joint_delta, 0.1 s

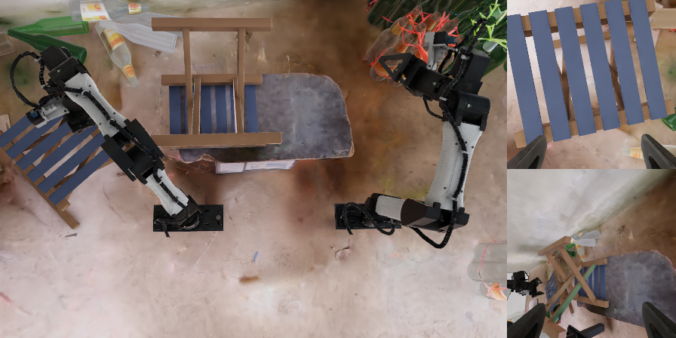R joints -11 78 96 -64 -43 22, 333 -229 371, 63 57 -53, 3 -69 -72, 92. L joints 41 116 104 -72 -25 -81, 267 601 141, -20 38 -90, 84 54 5, 88. Camera -112 204 1290, 20 -9 -98, -2 -100 9

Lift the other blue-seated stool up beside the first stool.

R500500500500500500499 L535598528526461442501
